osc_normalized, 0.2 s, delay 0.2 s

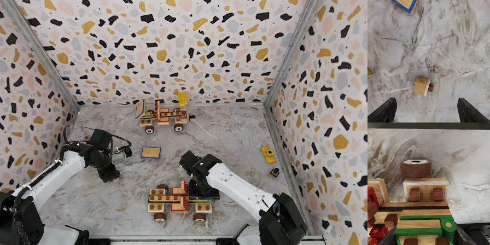R 165 -160 102, 0 -1 -100, -2 -100 1, 63. L 285 221 112, 24 -7 -97, -86 -48 -18, 77. Camera -118 -107 907, 63 2 -77, 0 -100 -3

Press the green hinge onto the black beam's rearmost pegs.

[0.001, 0.002, 0.017, -0.004, 0.003, 0.000, -0.65, 0.000, 0.000, 0.000, 0.000, 0.000, 0.000, -0.65]
